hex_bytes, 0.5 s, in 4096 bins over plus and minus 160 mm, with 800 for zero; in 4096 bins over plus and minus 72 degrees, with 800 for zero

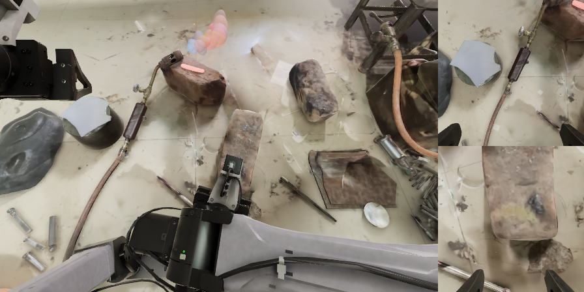R 20 447 76, 17 83 53, 96 -1 -29, 59. L -263 251 219, -2 89 46, 100 1 3, 92. Camera 555, 2 91 42, 100 -2 0

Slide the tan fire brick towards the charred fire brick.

8158027F18038008095FC800800800800800800000
